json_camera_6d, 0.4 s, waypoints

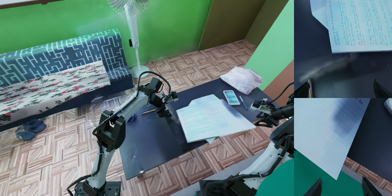R 643 130 785, -28 43 86, 60 -62 51, 57. L 127 65 824, 68 43 60, 11 75 -66, 92. Camera 802, -3 -62 -79
{"right": {"position": [0.643, 0.130, 0.785], "rotation": [-0.751, -0.655, 0.088, 0.600, -0.620, 0.506], "gripper": 0.057}, "left": {"position": [0.127, 0.065, 0.824], "rotation": [0.726, -0.512, -0.459, 0.111, 0.746, -0.657], "gripper": 0.092}}

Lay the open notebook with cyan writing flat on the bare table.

{"right": {"position": [0.638, 0.153, 0.777], "rotation": [-0.811, -0.583, 0.050, 0.516, -0.672, 0.531], "gripper": 0.056}, "left": {"position": [0.180, 0.076, 0.845], "rotation": [0.685, -0.411, -0.601, -0.082, 0.776, -0.625], "gripper": 0.092}}
